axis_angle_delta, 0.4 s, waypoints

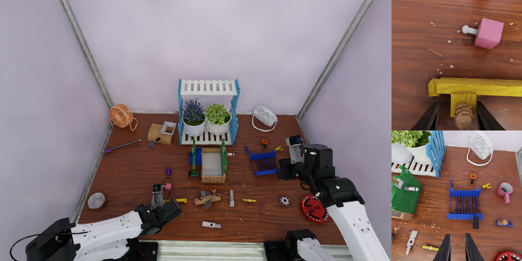R 259 -273 239, 73 10 -67, 13 -99 0, 18. L 161 212 19, 55 8 -83, 10 -99 -2, 47. Camera -115 58 882, 64 0 -77, 0 -100 0

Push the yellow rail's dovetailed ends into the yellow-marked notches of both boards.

right position: 0.0 0.0 0.0; rotation: -0.11 0.99 0.00 0.1; gripper: 1.8
left position: -0.1 -0.5 -0.3; rotation: -0.52 0.53 -0.67 1.5; gripper: 4.7
